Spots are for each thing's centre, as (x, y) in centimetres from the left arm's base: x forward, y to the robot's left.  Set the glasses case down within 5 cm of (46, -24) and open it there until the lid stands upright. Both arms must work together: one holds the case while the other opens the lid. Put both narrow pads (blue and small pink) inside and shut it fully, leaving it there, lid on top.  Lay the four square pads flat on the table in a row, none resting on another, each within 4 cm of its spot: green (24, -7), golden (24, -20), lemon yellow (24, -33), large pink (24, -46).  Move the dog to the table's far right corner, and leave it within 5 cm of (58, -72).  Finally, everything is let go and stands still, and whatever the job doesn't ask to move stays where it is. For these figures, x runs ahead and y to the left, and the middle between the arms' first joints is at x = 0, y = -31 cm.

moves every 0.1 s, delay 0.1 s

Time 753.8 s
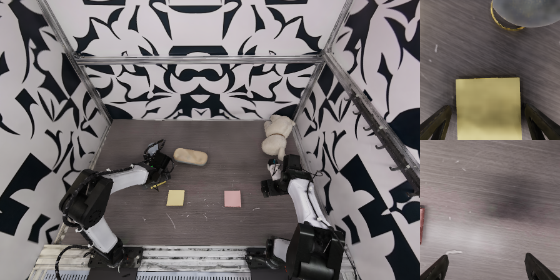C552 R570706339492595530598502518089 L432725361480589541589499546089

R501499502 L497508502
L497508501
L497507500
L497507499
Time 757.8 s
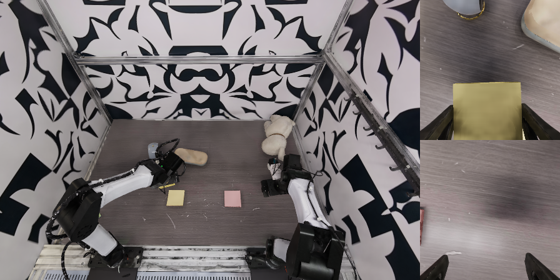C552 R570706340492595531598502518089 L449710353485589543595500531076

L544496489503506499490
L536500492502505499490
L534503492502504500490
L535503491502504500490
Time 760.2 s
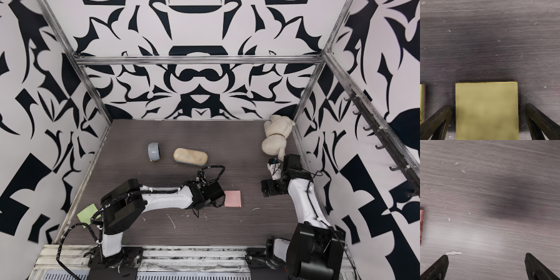C552 R570706340492595531598502518089 L491724337500588547600499501089

L504481498
L489468495501498499500
L473457493501495498500
L461465492500493497500
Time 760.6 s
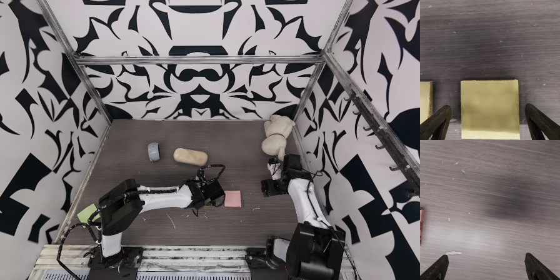C552 R570706340492595531598502518089 L488717336500589546600499501089

L453482490499492499500
L450500491498491501500
L464507492497493501500
L468504492498494499500
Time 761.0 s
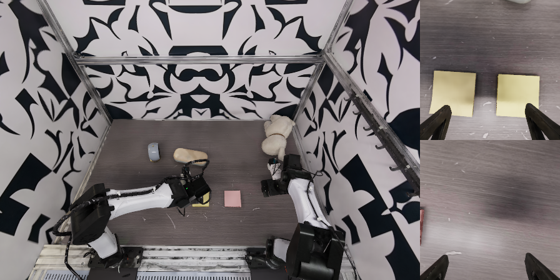C552 R570706340492595531598502518089 L473712334496589545600500510089

L469500493499493497500
L461500491499492497500
L472500494499494497500
L472502493498494497500
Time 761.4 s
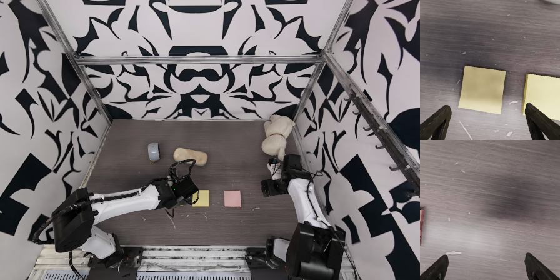C552 R570706340492595531598502518089 L461710332493589545598499517089

L470503492497494497500
L461504490497493498500
L471502492498495498500
L472502491498496498500
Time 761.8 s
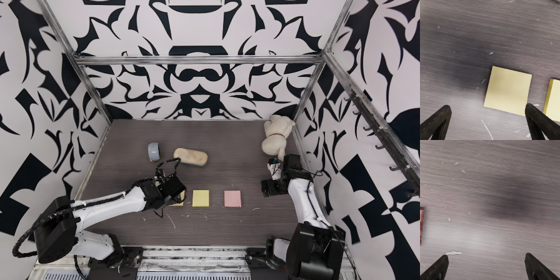C552 R570706340492595531598502518089 L451710331491590543597498525089

L469504491497496498500
L461504489496495499500
L471504491497497499500
L472504491497498499500
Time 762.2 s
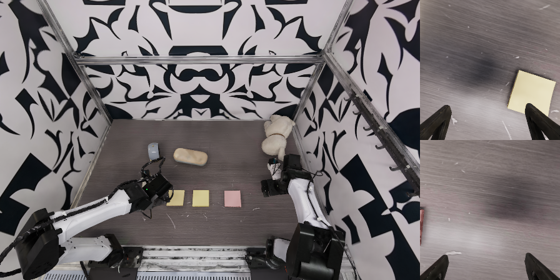C552 R570706340492595531598502518089 L439709329489590542594496533089

L469505491496497499500
L461505490496496499500
L473504491497498499500
L474505490496499499500
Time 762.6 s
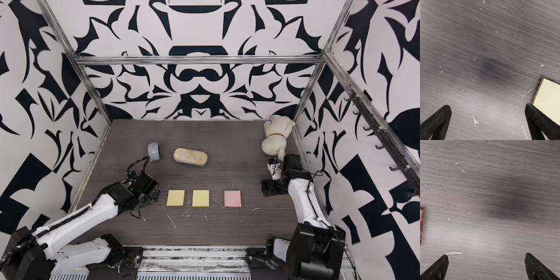C552 R570706340492595531598502518089 L425708327486591540591496542089

L471505491496499499500
L463505491496497499500
L474505492496500499500
L476505492496501498500
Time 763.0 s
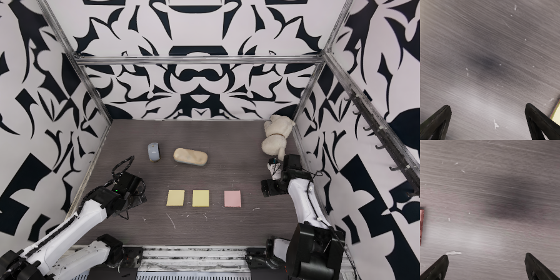C552 R570706340492595531598502518089 L412707324482591536587497550089

L473505493496501498500
L465504492497499498500
L477504495498502498500
L478505496498503498500
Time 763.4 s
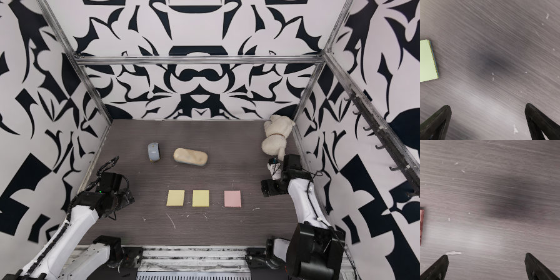C552 R570706340492595531598502518089 L400707321480592532582498558089

L475505497498503497500
L466503497498500497500
L477502501499503498500
L478501504501505498500
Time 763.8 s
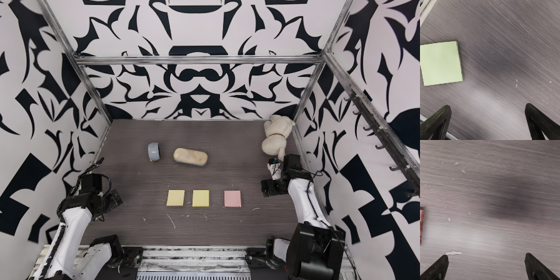C552 R570706340492595531598502518089 L391708318479594527578499563089

L473498507502504498500
L462496507503500499500
L470493512504502500500
L469494514506503501500
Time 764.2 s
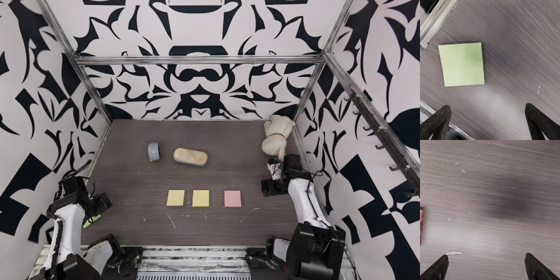C552 R570706340492595531598502518089 L380709313481596520573501568089

L469495514506503501500
L465495512506501501500
L468495514506502502500
L475495515506503503500
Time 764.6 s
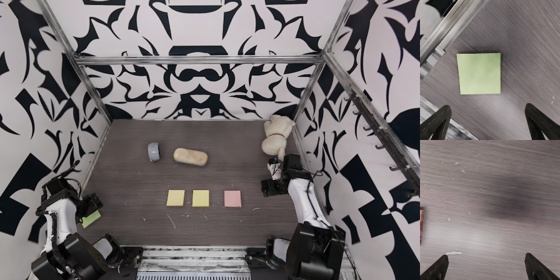C552 R570706340492595531598502518089 L371710312482597518571500571089

L483500516506504503500
L488504516506504502500
L490506515506503502500
L491508513506502502500
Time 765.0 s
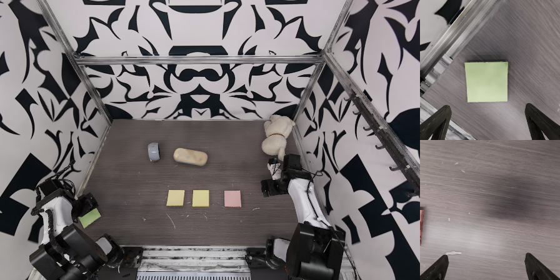C552 R570706340492595531598502518089 L368710313481596519572500570089

L493510512505502501500
L495512511505502501500
L495512511505502501500
L495510510505502501500
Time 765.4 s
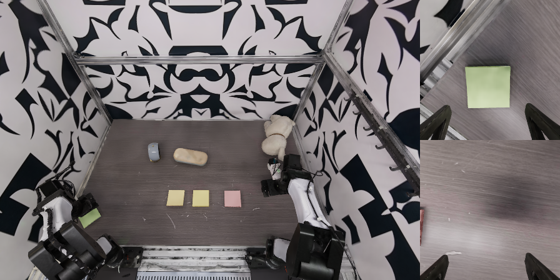C552 R570706340492595531598502518089 L367713313480596520571500570089

L495506510505502501500
L496504511505502501500
L497503511504503500500
L498504510504503500500
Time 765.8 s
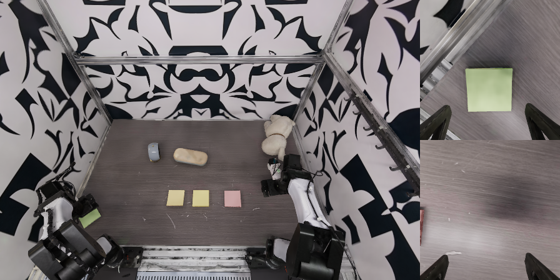C552 R570706340492595531598502518089 L366714314479596520571501570089

L498503510504503500500
L498502510504502500500
L498502510504502500500
L498502510505502500500
L498502510505502500500
L498502510504502501500
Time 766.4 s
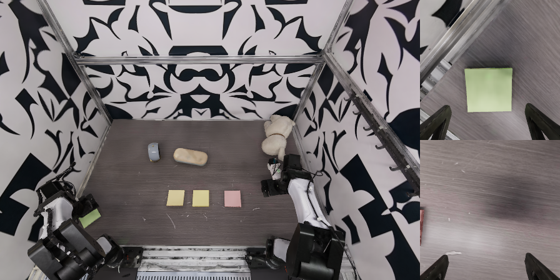C552 R570706340492595531598502518089 L366714314480596520571500570089

L498502510504502501500
L498502510504502501500
L497502509504502501500
L496512510504501501500
L494521510504500501500
L495521510504500500500
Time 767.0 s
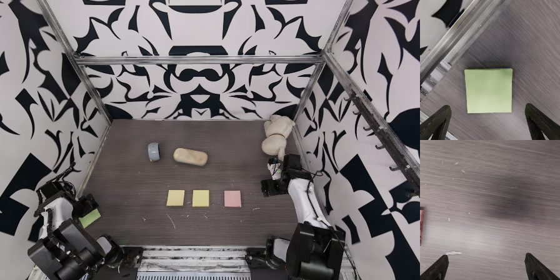C552 R570706340492595531598502518089 L366716314480596520571500570089

L494520511504500501500
L491516513506500503500
L492517513506500503500
L493514512505500502500
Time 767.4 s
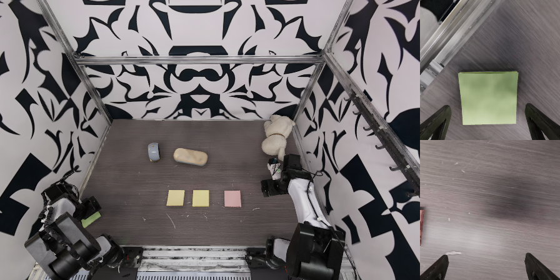C552 R570706340492595531598502518089 L366723314481596519571500570089

L493511512505500502500
L494509511505500502500
L496508510505500502500
L497509509505500501500
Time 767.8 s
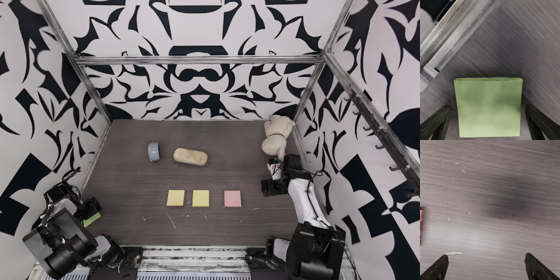C552 R570706340492595531598502518089 L365725315480596520571500570089

L497509509505500501500
L497508508504500501500
L498506508504500500500
L499506507503500500460
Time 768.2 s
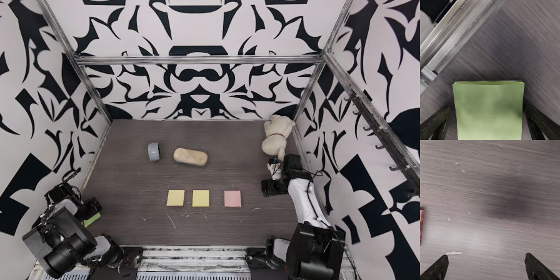C552 R570706340492595531598502518089 L364726315479596521571500570089

L499506506503500500460
L499506506503500500460
L500506506503500500460
L500506506503500500460
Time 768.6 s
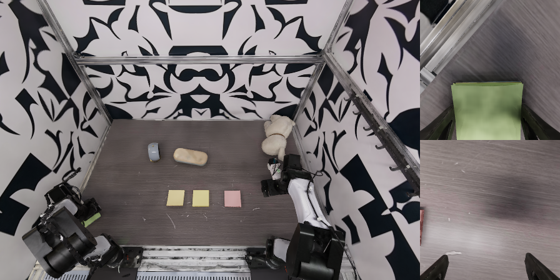C552 R570706340492595531598502518089 L365726315480595522571499570075

L500503506
L500499506503500500490
L500500506
L500500506
L500500506
L500500506
L500500506
L499500505
L499500504
L499500504
L499500504
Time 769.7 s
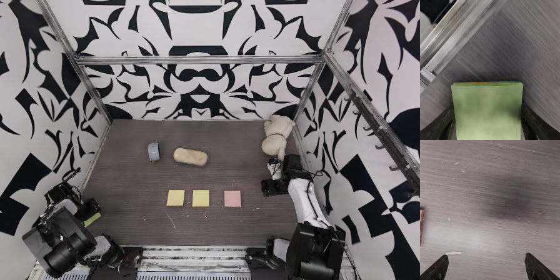C552 R570706340492595531598502518089 L364726316479595522571499571075

L499500504
L499500504
L499500504
L499500504
L499500504
L499500504
L499500504
L499487504
L500475504
L512468507501505500490
L524466511501509500490
L533475509499511499490
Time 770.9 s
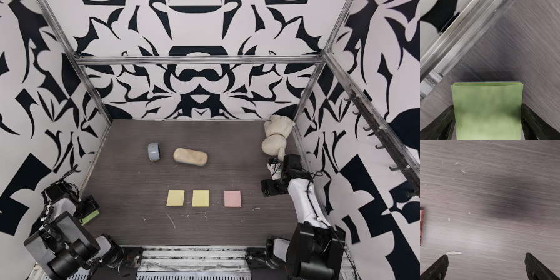C552 R570706340492595531598502518089 L366718319478594526574498568075

L540488506497512497490
L541495505497512498490
L542499507497513499490
L542501507497513499490
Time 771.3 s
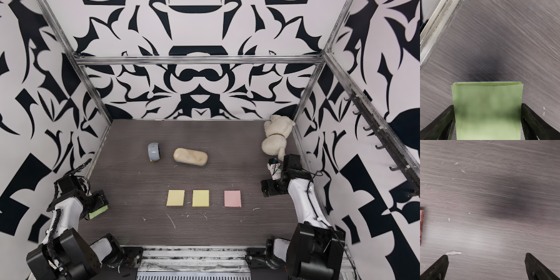C552 R570706340492595531598502518089 L378714323484594530583497556075

L542504505496512499490
L541505504496512500490
L540504504497512501490
L539503505497511502490
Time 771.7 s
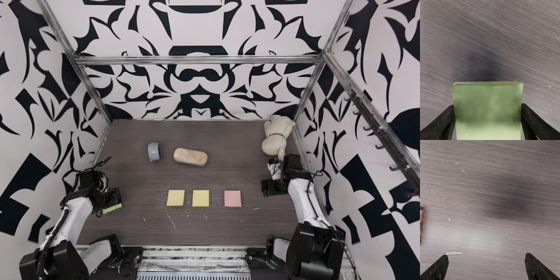C552 R570706340492595531598502518089 L395715328492594532593495537075

L537503506498511502490
L536503507498511502490
L535503509498511502490
L535501513499511503490
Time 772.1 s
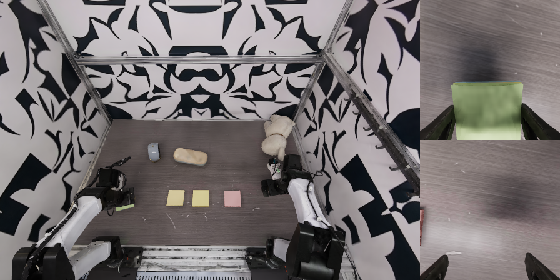C552 R570706340492595531598502518089 L409717329498595530598496521075

L536498518501511503490
L537495522504511502490
L535495522504511502490
L527505519504508502490
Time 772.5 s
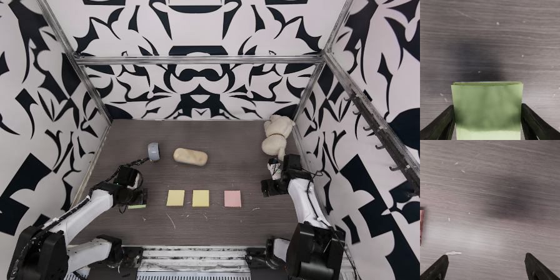C552 R570706340492595531598502518089 L421718332501596528600497507075

L520514516504506502490
L509519512503502502490
L503521508503501502490
L498515505503500502490
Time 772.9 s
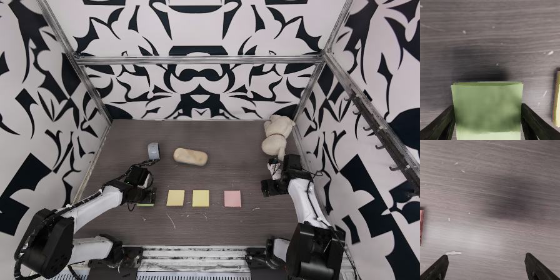C552 R570706340492595531598502518089 L428723335504596529600496500075

L498507505503500502490
L498501505503500502515
L498500504502500502515
L497501502501500503514
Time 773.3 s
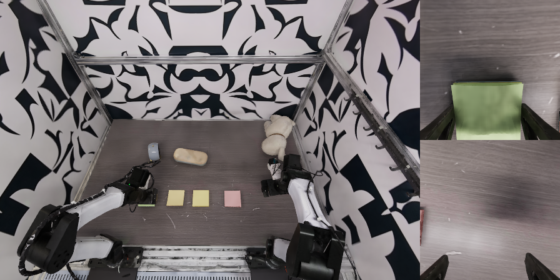C552 R570706340492595531598502518089 L428725336504595531600495500089

L497501501500500503500
L496488500500500503500
L496474500500500503500
L482458500500500503500
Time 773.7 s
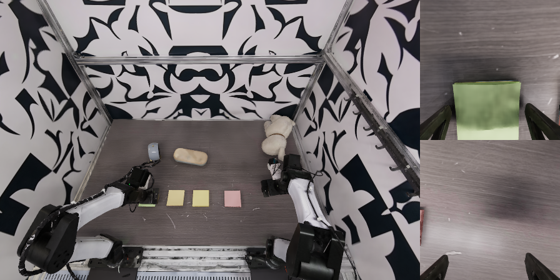C552 R570706340492595531598502518089 L428723336504595530600496500089

L467448500
L455459494498500503500
L456476487495503504500
L465490484493506503500
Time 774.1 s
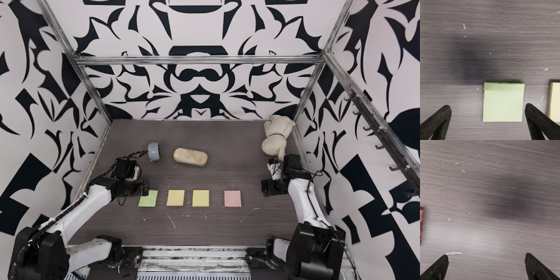C552 R570706340492595531598502518089 L416709339501593536600496506089

L474493487494507502500
L484492492497507502500
L488489497499507501500
L490489498500506501500
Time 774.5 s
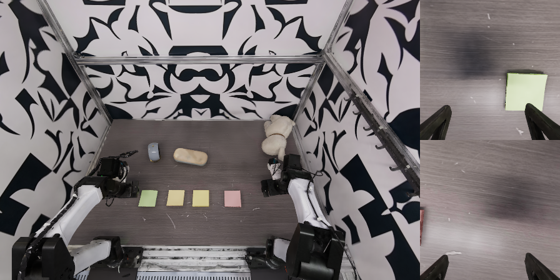C552 R570706340492595531598502518089 L409708335501595531600497504089

L488489499500505501500
L490490499500504501500
L491491499500504501500
L492491499500504500500
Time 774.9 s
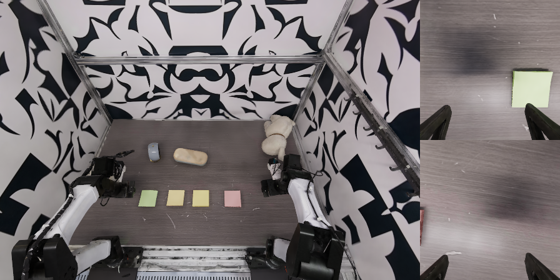C552 R570706340492595531598502518089 L405707335501595531600498503089

L492491499501503500500
L493491500501503500500
L496492500501503501500
L498492500501503501500
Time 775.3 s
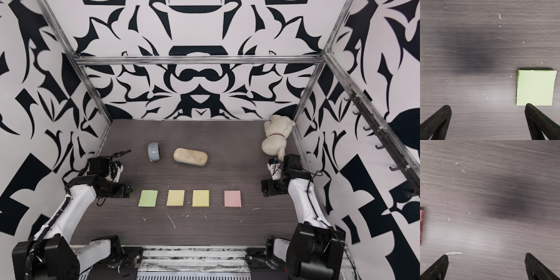C552 R570706340492595531598502518089 L403706335502595531600497503089

L499493501501503501500
L499493500
L499493501
L499493501
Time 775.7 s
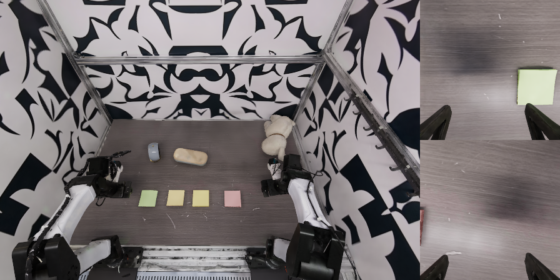C552 R570706340492595531598502518089 L403706335502595531600498502089

L499493501
L499493501
L499493501
L500494501
L500497500
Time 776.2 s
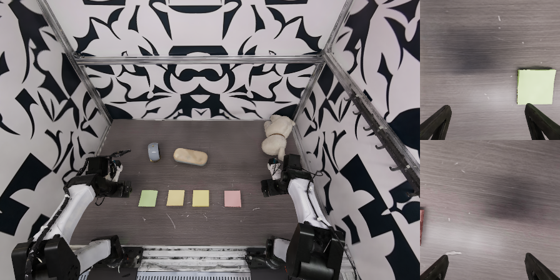C552 R570706340492595531598502518089 L403705335502595532600498501089

hold
hold
hold
hold
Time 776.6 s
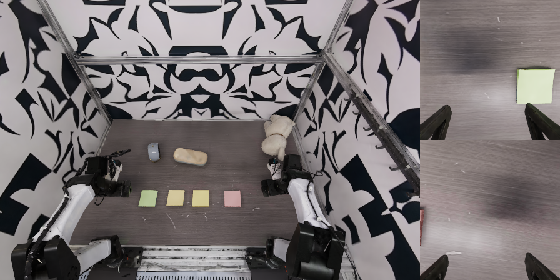C552 R570706340492595531598502518089 L403704335502595532600498500089

hold
hold
hold
hold
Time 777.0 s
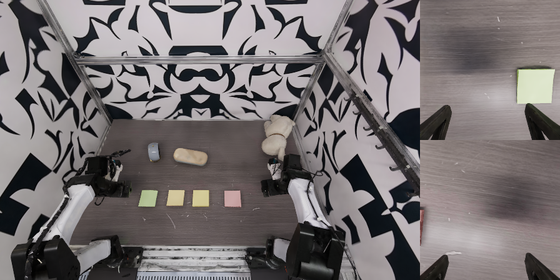C552 R570706340492595531598502518089 L403704335502595532600498500089

hold
hold
hold
hold
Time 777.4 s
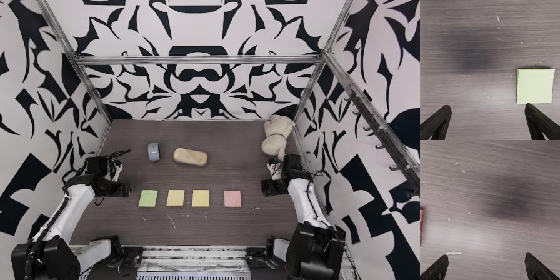C552 R570706340492595531598502518089 L403704335502595532600498500089

hold
hold
hold
hold
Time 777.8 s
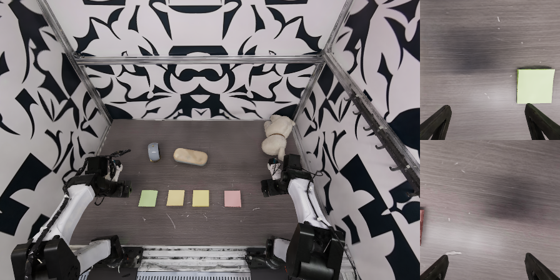C552 R570706340492595531598502518089 L403704335502595532600498500089

done
